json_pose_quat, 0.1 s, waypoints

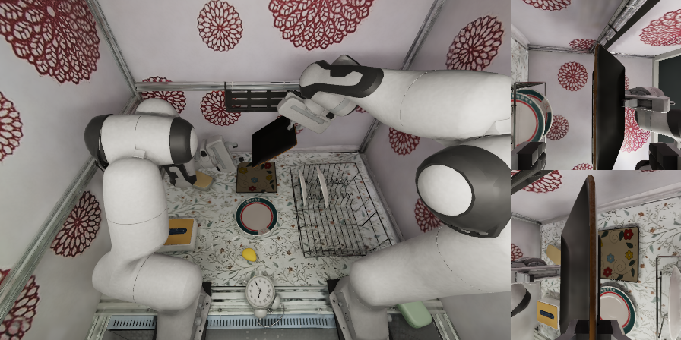R 499 -100 384, 0 51 -86, -1 -86 -51, 4. L 501 115 257, -2 -97 24, 1 24 97, 76. Camera -136 47 897, 64 0 -76, -2 -100 -1
{"right": {"position": [0.499, -0.100, 0.384], "rotation": [0.265, -0.964, 0.007, 0.001], "gripper": 0.004}, "left": {"position": [0.501, 0.115, 0.257], "rotation": [0.788, 0.616, -0.005, -0.009], "gripper": 0.076}}

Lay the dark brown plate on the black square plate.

{"right": {"position": [0.498, -0.100, 0.386], "rotation": [0.263, -0.965, 0.005, 0.002], "gripper": 0.000}, "left": {"position": [0.500, 0.115, 0.259], "rotation": [0.793, 0.610, -0.002, -0.005]}}
